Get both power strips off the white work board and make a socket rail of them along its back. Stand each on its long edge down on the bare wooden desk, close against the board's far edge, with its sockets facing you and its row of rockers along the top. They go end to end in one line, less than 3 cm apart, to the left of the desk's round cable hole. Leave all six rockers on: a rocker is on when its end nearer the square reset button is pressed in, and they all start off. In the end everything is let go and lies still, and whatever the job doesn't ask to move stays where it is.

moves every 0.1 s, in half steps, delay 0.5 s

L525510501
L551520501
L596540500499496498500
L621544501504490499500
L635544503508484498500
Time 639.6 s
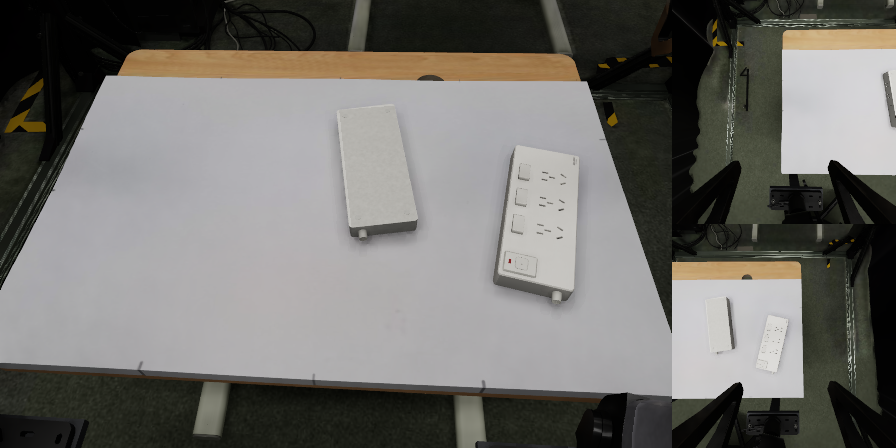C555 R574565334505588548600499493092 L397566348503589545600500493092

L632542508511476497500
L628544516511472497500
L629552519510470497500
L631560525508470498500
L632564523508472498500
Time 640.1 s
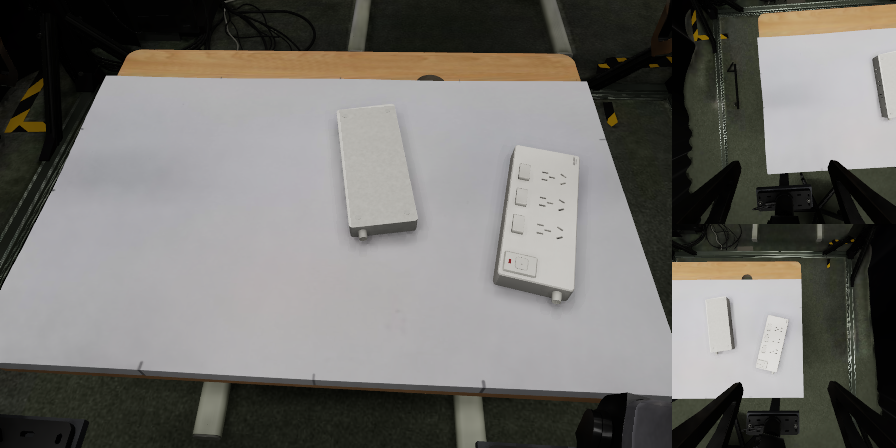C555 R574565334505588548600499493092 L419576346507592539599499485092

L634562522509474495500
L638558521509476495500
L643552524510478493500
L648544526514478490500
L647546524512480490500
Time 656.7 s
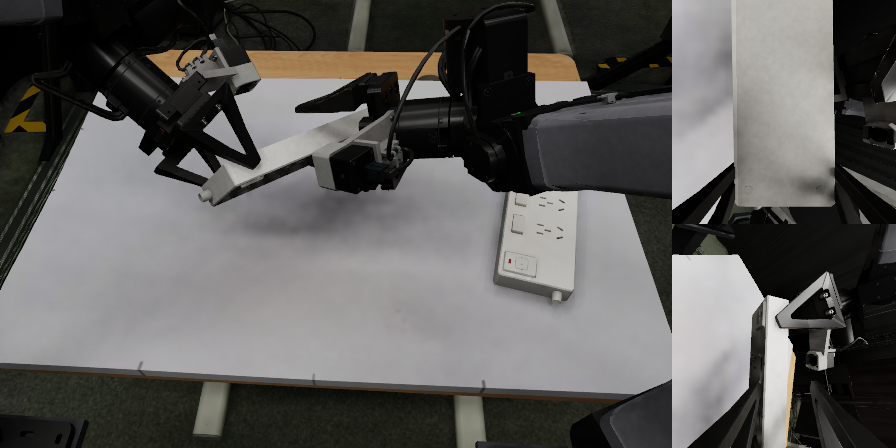C555 R488595345406526522486412545055 L474602337571560462551420468088

R506528505488502495500
R506524505491502497500
R503512503
hold
hold
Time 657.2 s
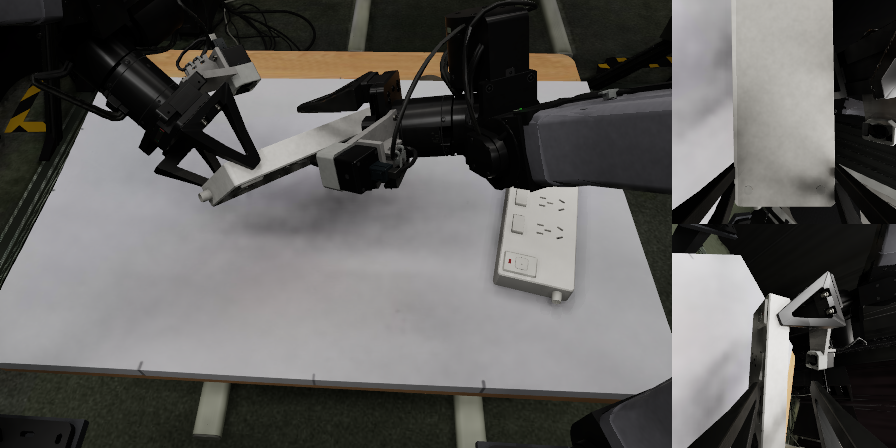C555 R488596344406526521485412545055 L474602337571560462550420468088

hold
R500498500500500500460
R500500500500500500460
R498496501502500501464
R499494502504500501468
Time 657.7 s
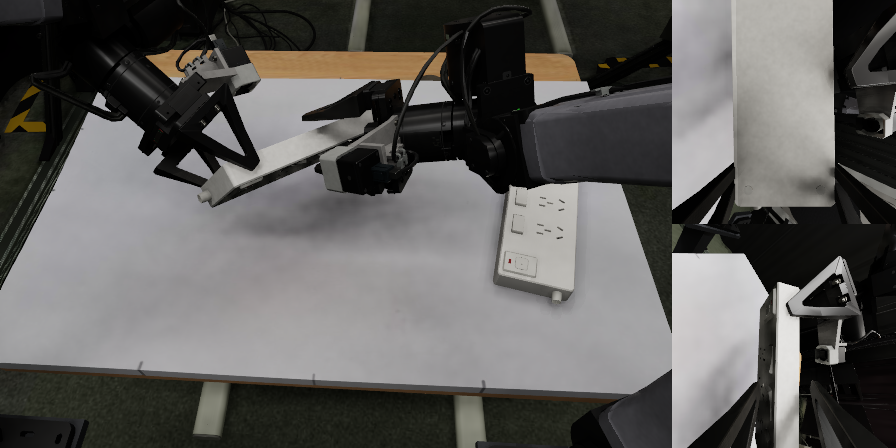C555 R489599345406529520484414549055 L473602337571560462550420468088

R499494502504500501468
R499494502504500501468
R499494502
R499494502
R499496502
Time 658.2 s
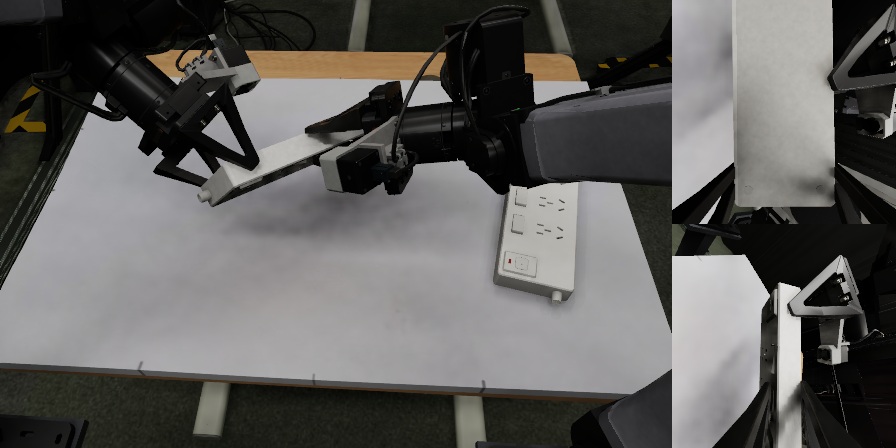C555 R489600345407530520484415551032 L473602337571560462550420467088

R499496502
R499496502
R499496502
R499496502
R499496502
R499496502
R499496502
R499496502
R499496502
R499496502
R499496502504500501524
R501496502504500501524
R501496502502500501521
R502510493491500498500
R502512493491500497500
R502512493491500497500
R502512493491500497500
R516516504491500498500
R527520515491500498500
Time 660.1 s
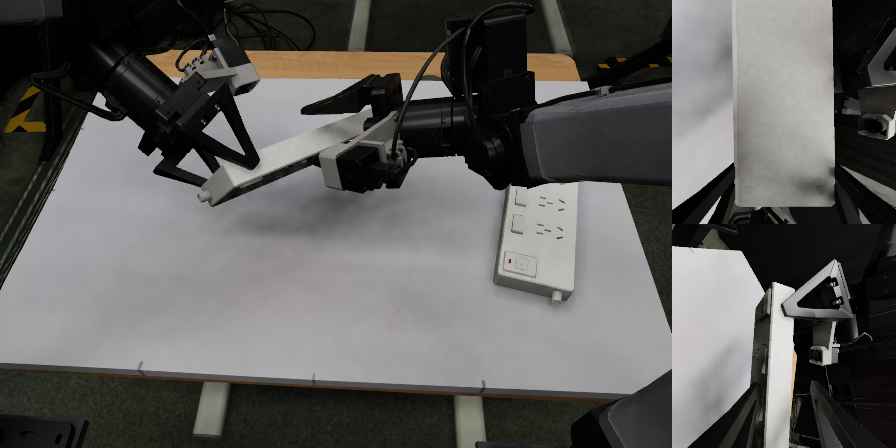C555 R489597346406527522485412545055 L473602337571560462551420468088

R537522526492500500500
R540524528492498500500
R531520520494496502500
R524514511494494502500
R511510497492492502500
R507508494494492502500
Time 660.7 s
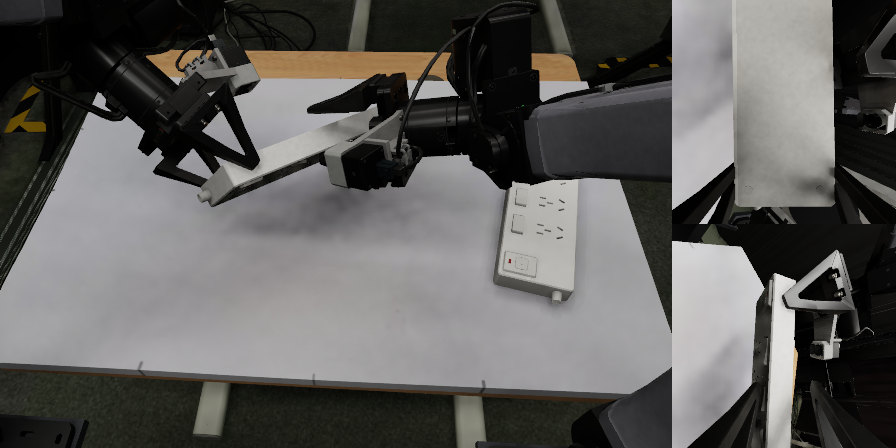C555 R492599349407528523485413547055 L473602337571560462551420468088

R502506491495494504500
R502506491493494504500
R502506491493494504500
R500506492493494504500
R500506492493496504500
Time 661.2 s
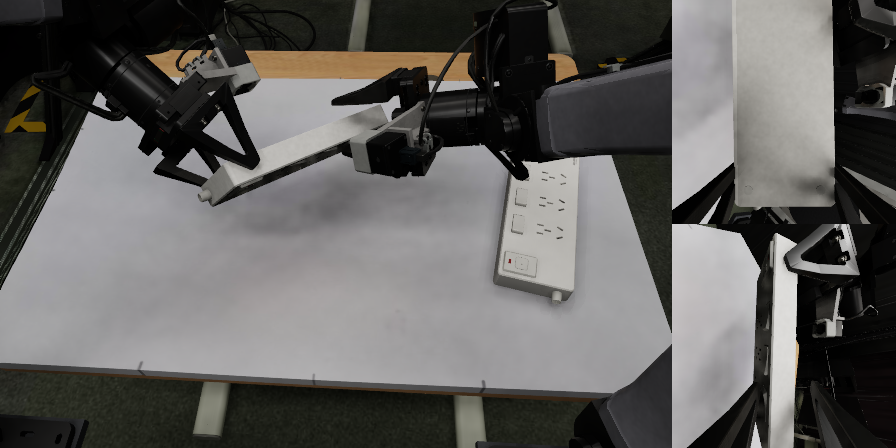C555 R497601353408529524485413547055 L473602337571560462551420468088

R500502494494496502500
R501500496
hold
hold
hold
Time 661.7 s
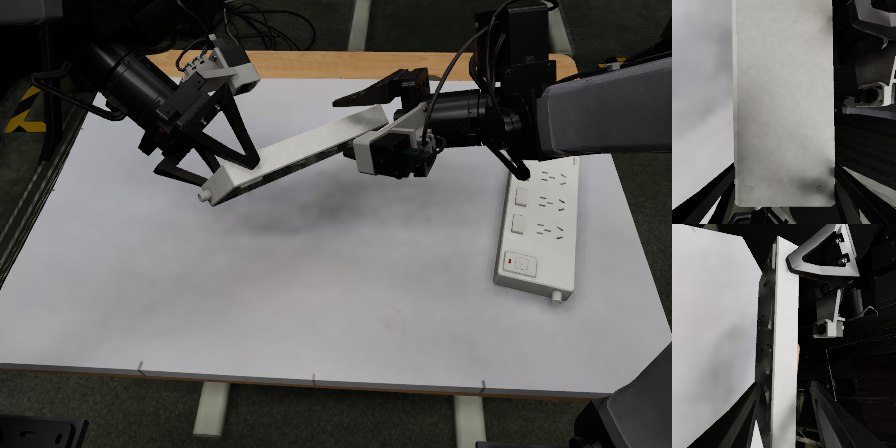C555 R497602352407528522485413548055 L473602337571560462551420468088

hold
hold
R501502502502500499460
R501500502502500499460
R501500502502502499464
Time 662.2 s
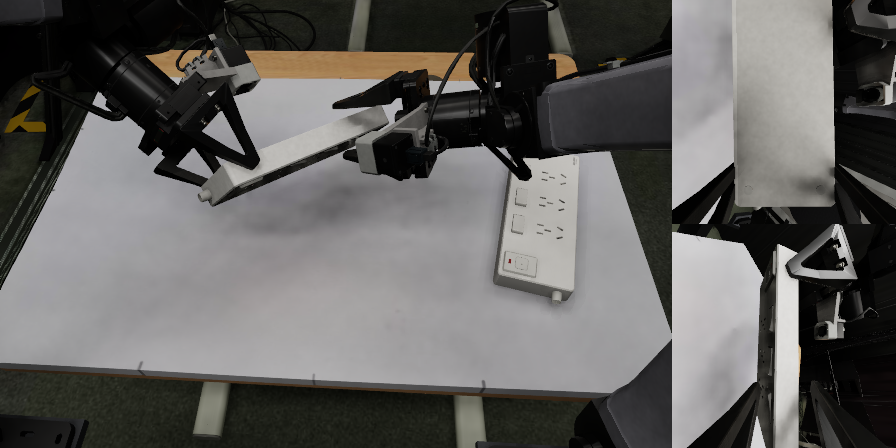C555 R497602352406528520485414549055 L473602337571560462551420468088

R499498502504502501469
R499498502504502501469
R499498502504500501469
hold
hold
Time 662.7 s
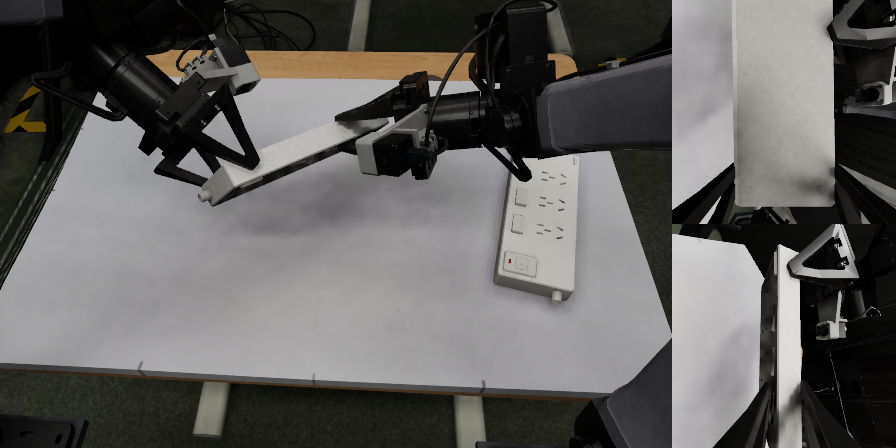C555 R497602352406529520485415550032 L473602337571560462551420467088

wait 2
R501498502504500499525
R501498502504500499525
R501498502502500499521
R501504498
R501508496493502498500
R500508494493502498500
R501510496493502498500
R501510496493502498500
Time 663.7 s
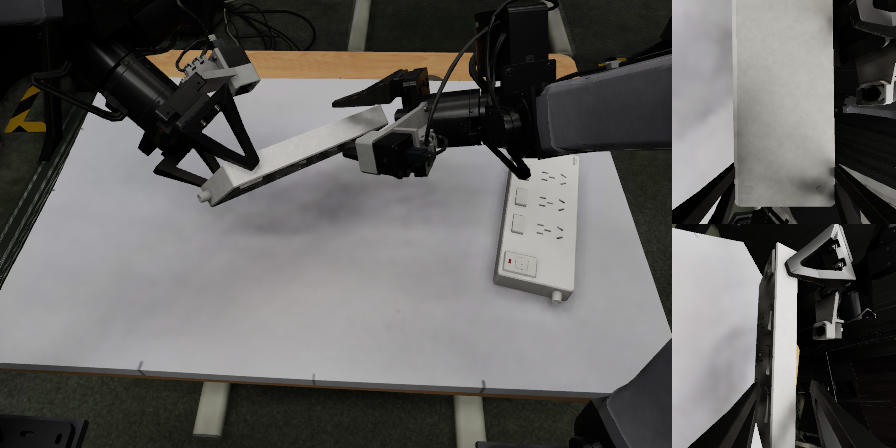C555 R497601353406527521485413546055 L473602337570560462551420468088

R501512496494500500500
R501512498494500500500
R499512498
R499512498
R499514498
R499512498
R499512498
R499510498
R499510498
R499508498
R499506498
R499504498
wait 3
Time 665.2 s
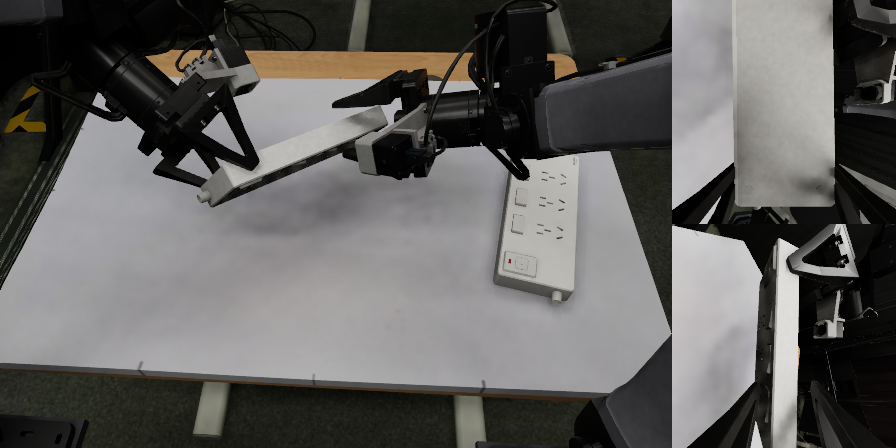C555 R497602353406528521485413548055 L473602337570560462551420468088

hold
R499500498500500500460
R499500498500500500460
R500498500502500499464
R500496500502500499466
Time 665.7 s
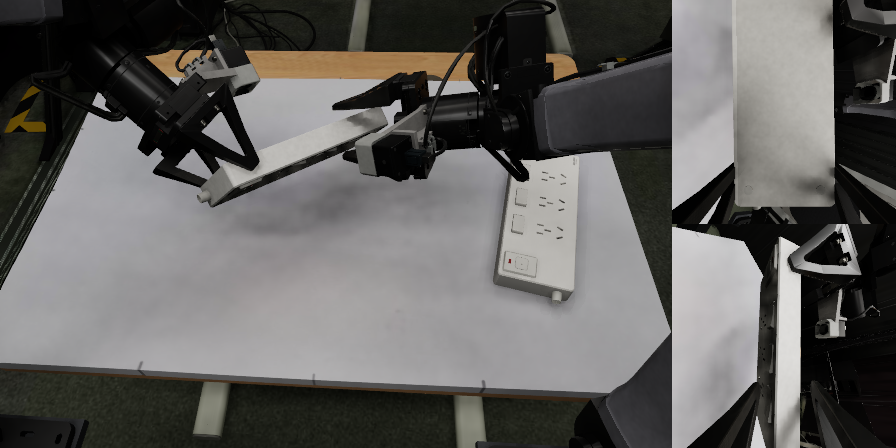C555 R497603353406528521485414549055 L473602337570560462551420468088

R500496500502500499466
R500496500502500499466
hold
hold
hold
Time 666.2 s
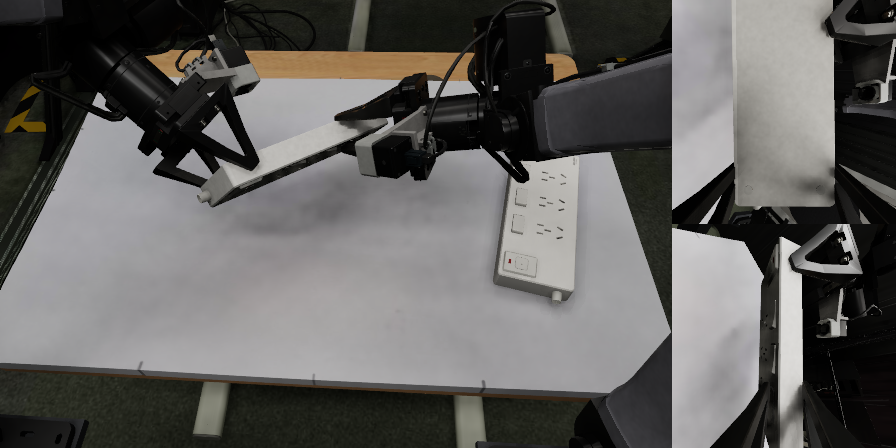C555 R497603352406528521485414549034 L473602337570560462551420468088

hold
L500500500500500500514
L500500500500500500505
hold
R501494502
R501494502
R501494502
R498494501 L493496504
R498494501 L487492506
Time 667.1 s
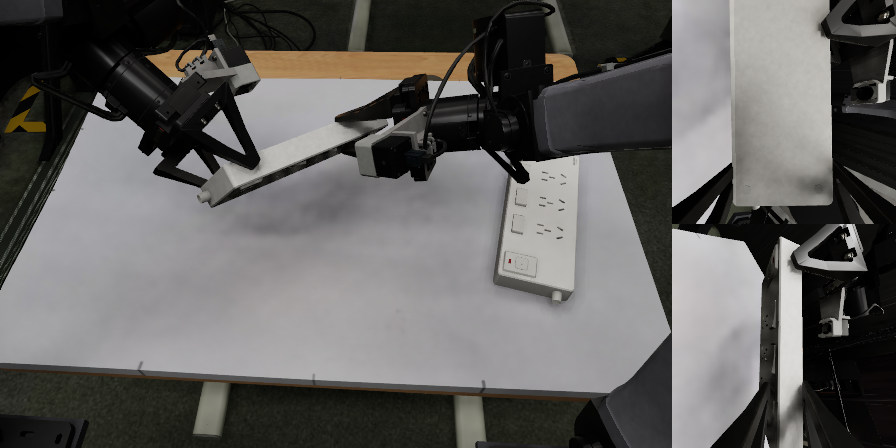C555 R497604352407529521485415550034 L473602337571560462550420468092

R498494501 L478482511
R501494502 L467474514
R501494502 L453466518
R501494502 L444466517495502506500
R503496524497508497490 L448470507500504508500
R508496548492516494490 L455476497504506513500
R516498595483532486490 L478490488524510516500
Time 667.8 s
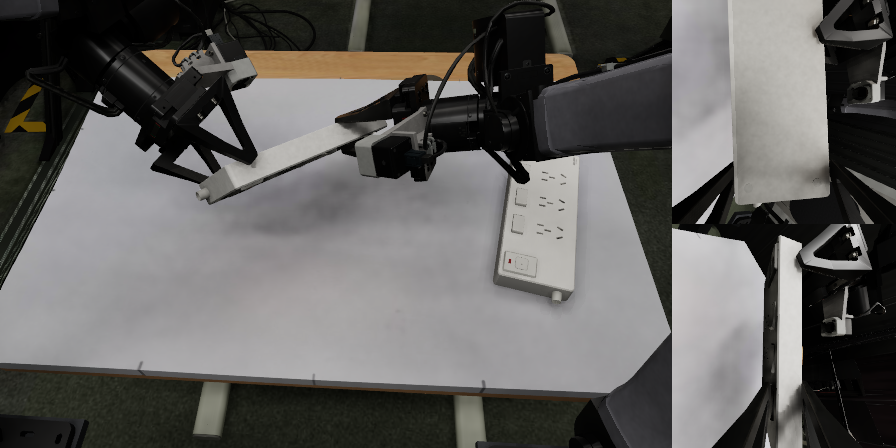C555 R497604352407529521485415550032 L472599339572559464549420466092

R523498637476544482490 L492496488545512518500
R529506665470554478490 L505506488566512518500
R535516665465558475490 L518512490580512517500
R537526662461560476490 L528526504584510516500
R535528659461560476490 L532536522586504516500
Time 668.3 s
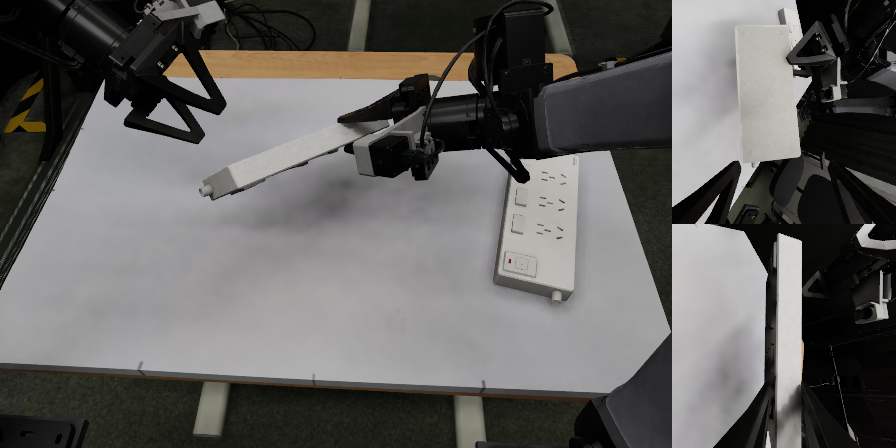C555 R498604357409534526484416552031 L467589345575559469545421459092

R533532657464560477490 L535540533588500515500
R532534653466558477490 L537536539591496512500
R527536636470550482490 L542528542595494509500
R520538615473542485490 L543522546598492506500
R513538578478532490490 L544516549599492503500
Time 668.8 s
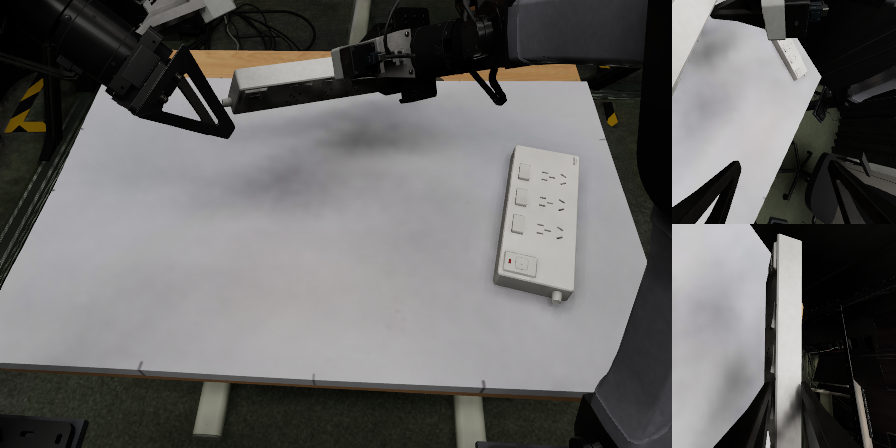C555 R503605390428552546490427567031 L473587338572568487538446425092

R508536554484522494490 L545512553603492502500
R504524526487514498490 L546506555606492499500
R498510515494508500490 L548500555608492497500
R495500512499506502490 L547492553609490494500
R493494512501506504490 L550486554608490490500
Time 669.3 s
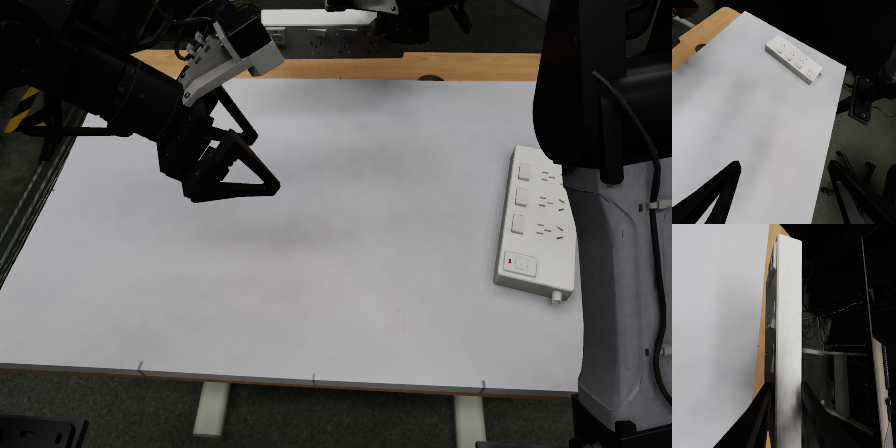C555 R509611418450567555501438578031 L483595334571569513531486406092

R493490517504506505490 L551490551606488491500
R491488519506506505490 L550502548604488492500
R493490517506504505490 L542500542597486489500
R493496512 L533488540590486485500
R497500509 L518476540573484484500
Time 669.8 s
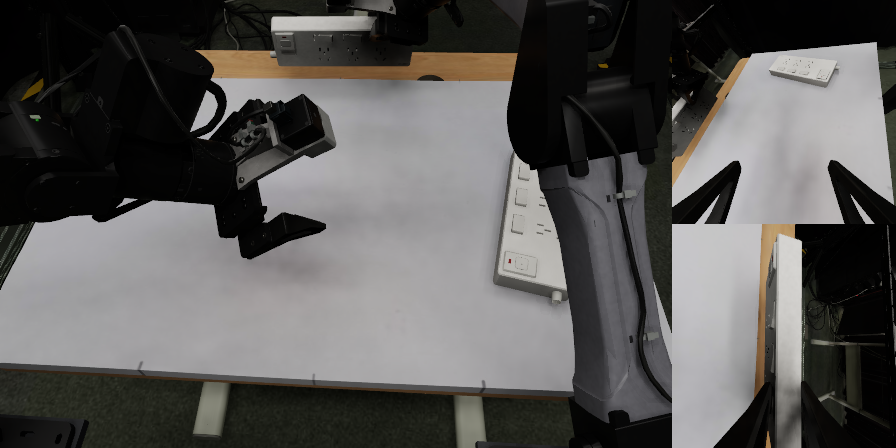C555 R510615419454573551503444583031 L495602333576554538520536409092

R497498511 L507472536559482482500
R499494511 L495468531542480485500
R500490508 L485476526528478489500
R499490504 L478480523519478492500
R501494502 L475490522513478494500
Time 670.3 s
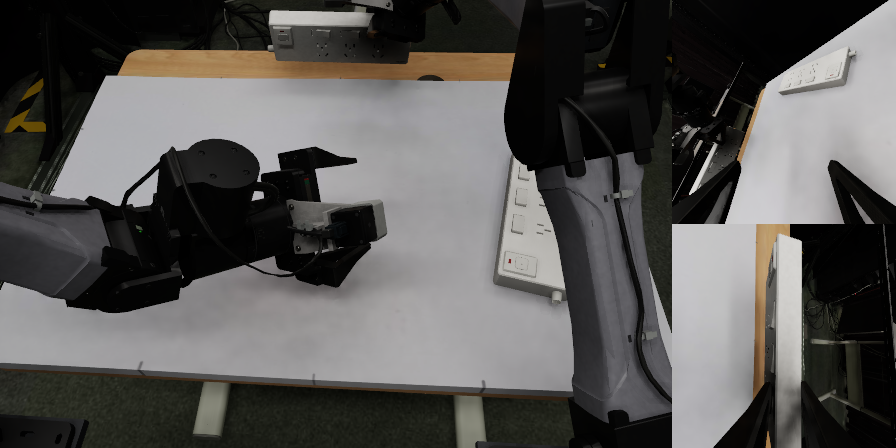C555 R509615420454572552506444583031 L507611334580531551513574434092

R500494500 L473500523510478497500
R500496500 L473504521506478498500
L477506520504480499500
L480502518504482499500
L484500517504486499500
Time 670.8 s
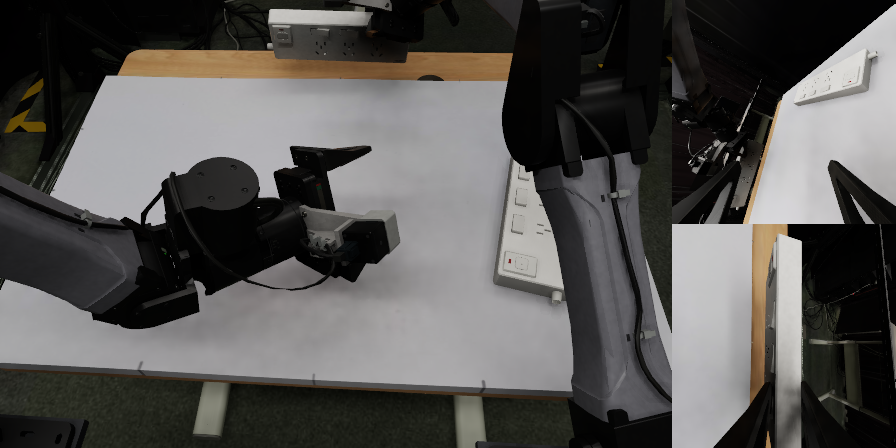C555 R509614421454571553506443582031 L510607335582518554518582445092

L489500514502490499500
L494500508
L497502505
hold
hold
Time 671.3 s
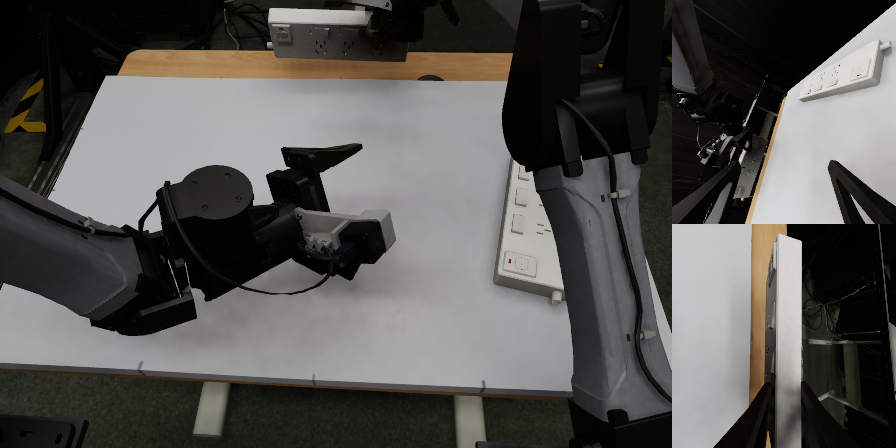C555 R509614421454571554506442582031 L507607336578516560522583449092

hold
hold
hold
R499502484493502498490
R499504469484502496490
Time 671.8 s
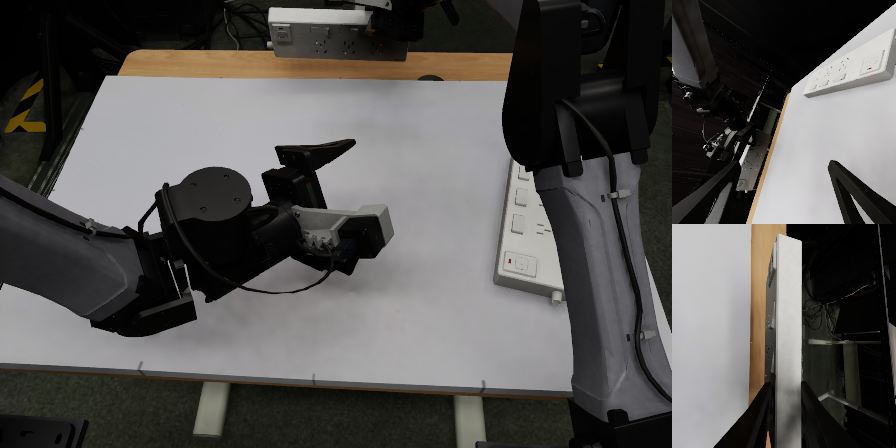C555 R509614421454571554506442581031 L506607338577515562524584450092

R498516473482502497490
R499524482483502499490
R500534492485502500490
R503552495485504500490
R503570491481502499490
R505566488481502499490
R504558486483502499490
R504546486485502500490
R504540486487502500490
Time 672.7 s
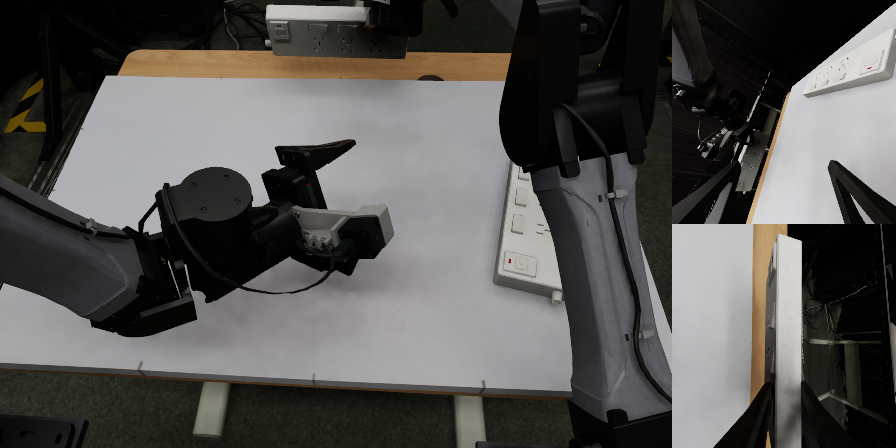C555 R508613421455572552506444582031 L506607338577515562523584450092

R504540486487502500490
R505546488487502500490
R505552488487502500490
R505552488487502500490
R502552487487502500490
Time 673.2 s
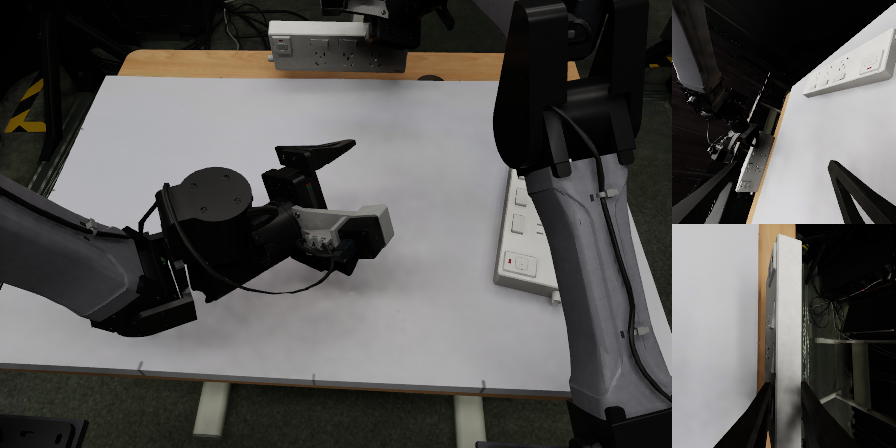C555 R508619420455575550505447585031 L506607338577515562523584450092

R502552487487502500490
R505552488487502500490
R505552488487502500490
R505550488487502500490
R503546489488502502490
R503532491490502501490
R501514496
R501504496
R499504496
R499504496
R499504496
R499504496
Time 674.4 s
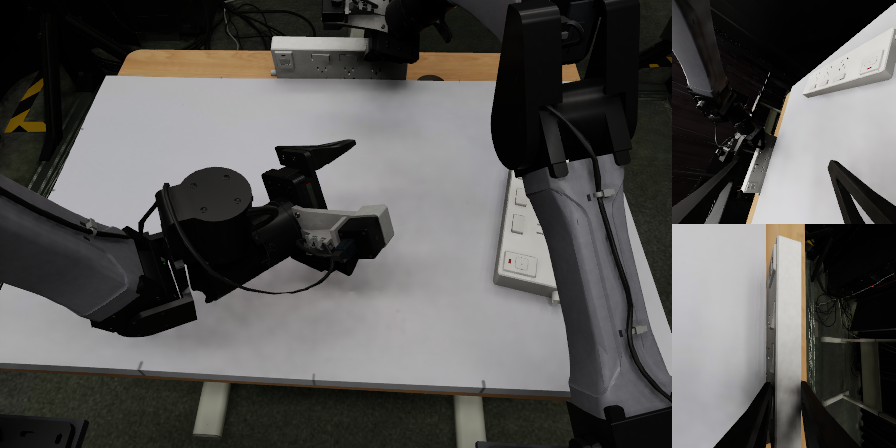C555 R509624419456577546506451587031 L506607338577516562523584450092

R499504496
R499504496
R499504496
R501504496
R499504496
R499502496
R499502498500500500514
R500500500
R501500504504500499506
R503500511508500498495
R505500515511500497507
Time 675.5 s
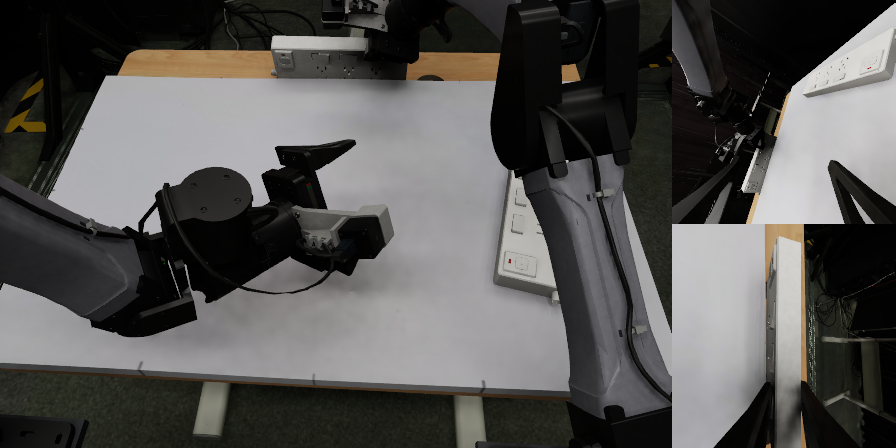C555 R509624419456577546507451587031 L506607338577516562523584450092

R506500519511500497510
R509492510509500495522
R515486500507500494517
R521466487507500494513
R528446477507498494505
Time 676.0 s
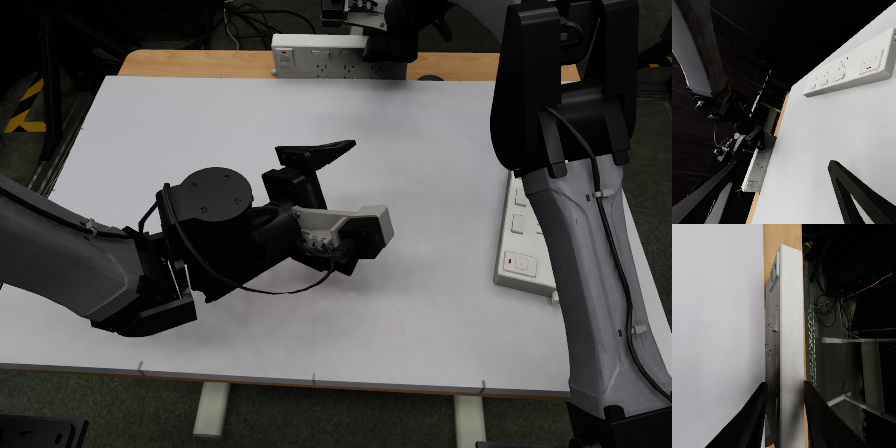C555 R508624420455575547508450586043 L506607338577516562523584450092

R539406469509498495505
R548360467513498496500
R568358429509518502522
R582378392504536505521
R586414370497556509511
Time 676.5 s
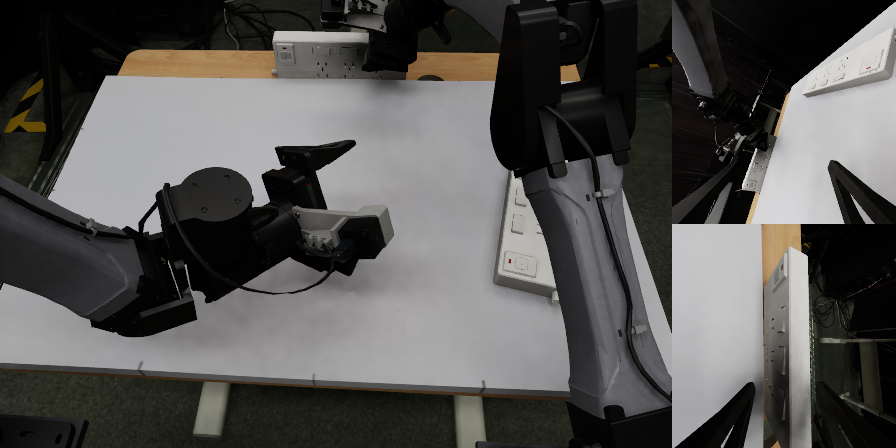C555 R508627419455577546508452588068 L506607338577516562523584450092

R583428389502570512500
R584448404503580511500
R589466406501586510500
R591476408499590511500
R591478406499592511500
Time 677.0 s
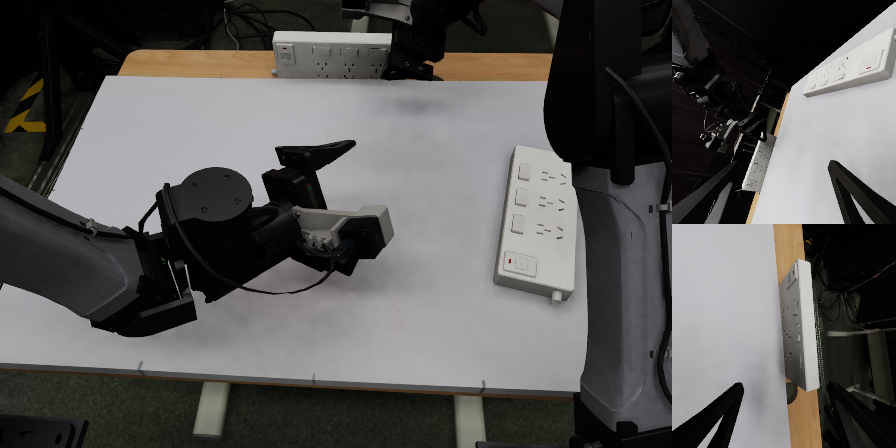C555 R518613400457578545520459589091 L506607338577516562523584450092

R588482404499592511500
R587486401497592511500
R584494397497590511500
R585502393495590510500
R584514385490590509500
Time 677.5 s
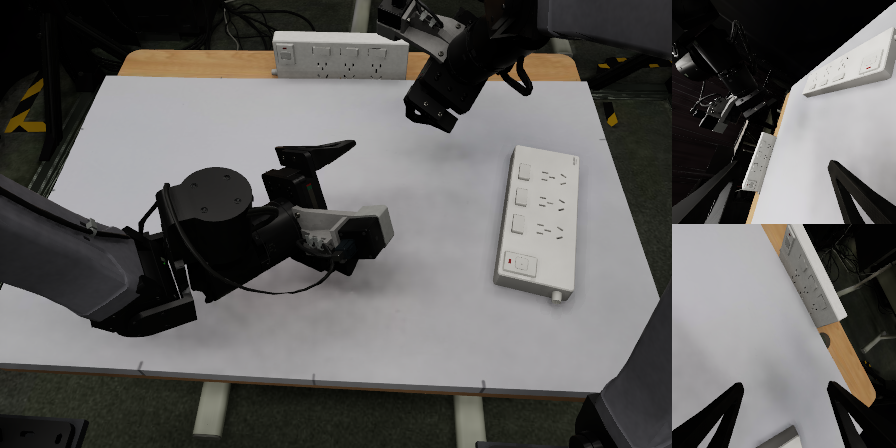C555 R529612376473581552562473574091 L506607338577516562523584450092

R584524378486590508500
R585536372484590509500
R586542370483588507500
R581548380485582505500
R578550391484576503500
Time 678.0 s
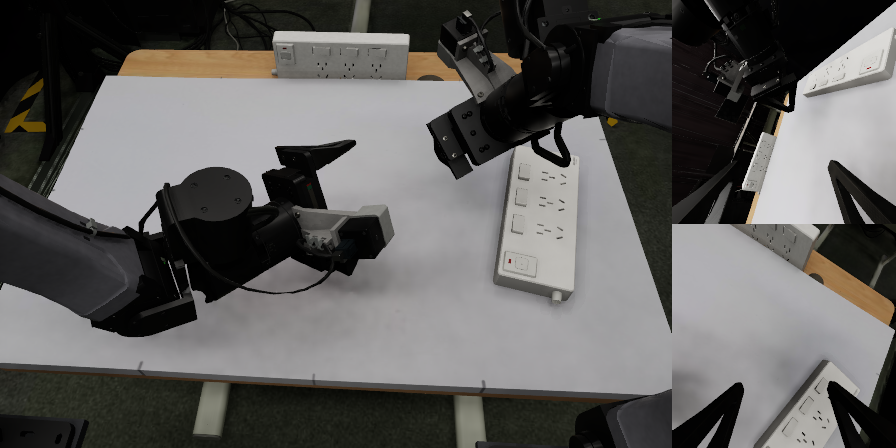C555 R541614356490584554593489535091 L506607338577516562523584450092

R565550418489558497500
R556546437494542493500
R544528459498526488500
R539510478502516487500
R535496492508510485500
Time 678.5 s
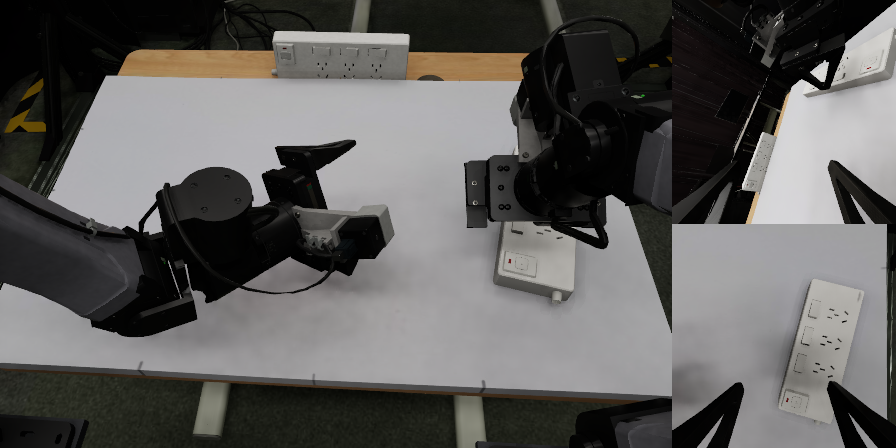C555 R550622334502590543599503488091 L506607338577516562523584450092

R533496492507508483500
R531496493507506483500
R531496493507506483500
R527496494506504486500
R522496497505504488500
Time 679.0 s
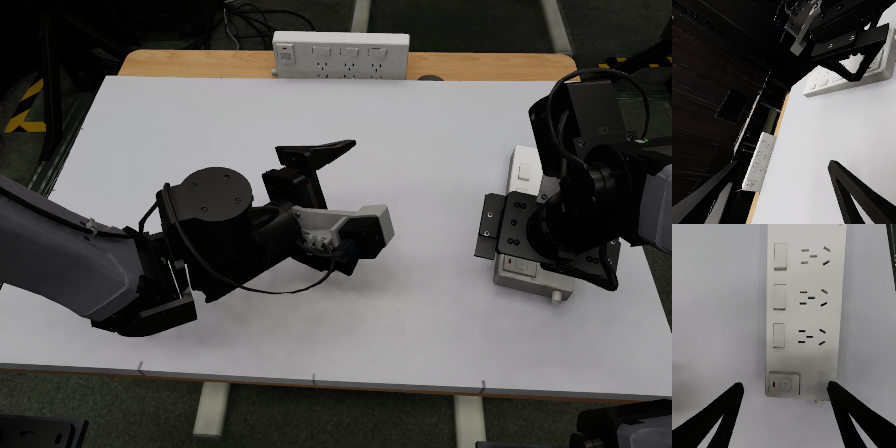C555 R554629327505593536596505472091 L506607338577516562523584450092

R516498499502502491500
R509500502
R504500501
hold
hold
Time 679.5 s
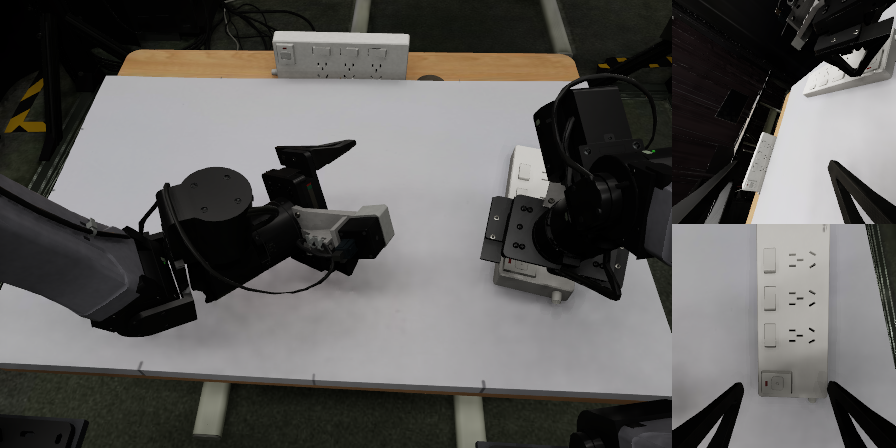C555 R556628326510592539595502470091 L506607338577516562523584450092

hold
hold
R500506500
R500512500500502500500
R500524500
